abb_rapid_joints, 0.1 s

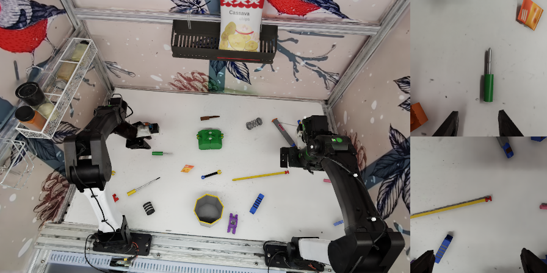R joints 5 79 75 -70 2 5, 285 -288 194, 26 0 -96, 0 -100 0, 89. L joints 10 114 84 -58 31 93, 384 282 83, 10 -50 -86, -99 -11 -5, 40. Camera -92 14 935, 53 3 -85, 8 -100 1
T_ROB_R: MoveAbsJ [5.4,78.8,75.4,-69.9,2.0,4.9], vmax, fine, tool0;
T_ROB_R: g_MoveTo 89.4;
T_ROB_L: MoveAbsJ [10.0,113.6,84.4,-58.5,31.5,93.3], vmax, fine, tool0;
T_ROB_L: g_MoveTo 40.3;

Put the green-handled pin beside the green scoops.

T_ROB_L: MoveAbsJ [10.4,113.6,83.2,-60.4,30.2,93.2], vmax, fine, tool0;
T_ROB_L: g_MoveTo 39.6;
